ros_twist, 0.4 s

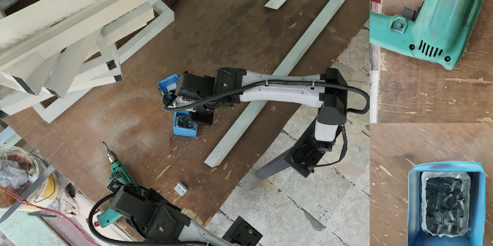R 353 2 150, 20 24 -95, 55 -83 -10, 5. L 289 299 198, 35 9 -93, 8 -100 -6, 44. Camera 182 244 1135, 17 -21 -96, -76 -65 0

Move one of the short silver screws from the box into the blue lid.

right_twist: {linear: {x: 0.113, y: -0.014, z: -0.006}, angular: {x: 0.05, y: 0.04, z: -0.50}}
right_gripper: {position: 0.003}
left_twist: {linear: {x: 0.000, y: 0.000, z: 0.000}, angular: {x: 0.00, y: 0.00, z: 0.00}}
left_gripper: {position: 0.044}
